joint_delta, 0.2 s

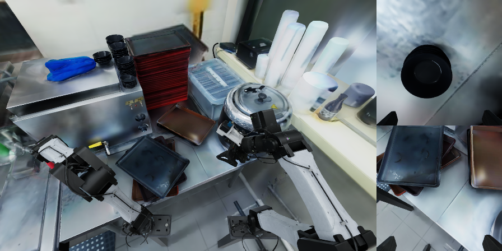R joints 16 63 75 -69 -30 -37, 219 -80 293, 32 62 -72, 89 -46 -1, 86. L joints 60 107 86 -69 4 0, 185 529 110, 6 -2 -100, 86 -50 6, 87. Camera -122 64 829, 65 -1 -76, 1 -100 2

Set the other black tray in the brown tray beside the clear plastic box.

R500500500500500500501 L512432414513584528501
